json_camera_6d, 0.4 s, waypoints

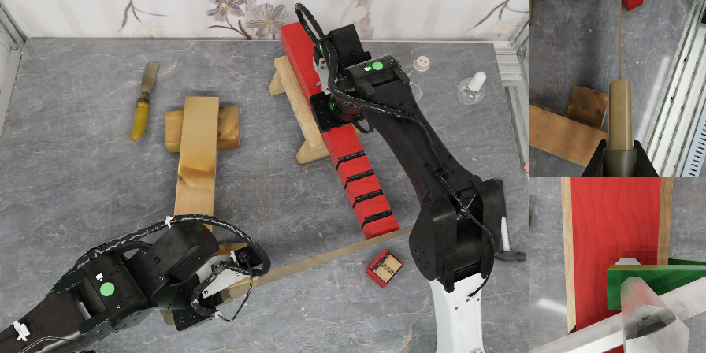R 127 -116 958, -10 8 99, 95 -30 12, 50. L -70 173 771, 45 22 87, 32 86 -39, 25. Camera 958, -1 -40 -92
{"right": {"position": [0.127, -0.116, 0.958], "rotation": [-0.307, -0.950, 0.050, 0.946, -0.300, 0.122], "gripper": 0.050}, "left": {"position": [-0.070, 0.173, 0.771], "rotation": [0.834, -0.455, -0.313, 0.325, 0.863, -0.387], "gripper": 0.025}}

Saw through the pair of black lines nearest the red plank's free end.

{"right": {"position": [0.128, -0.113, 0.965], "rotation": [-0.306, -0.950, 0.061, 0.947, -0.297, 0.121], "gripper": 0.009}, "left": {"position": [0.051, 0.135, 0.794], "rotation": [0.782, -0.482, -0.395, 0.336, 0.860, -0.384], "gripper": 0.000}}
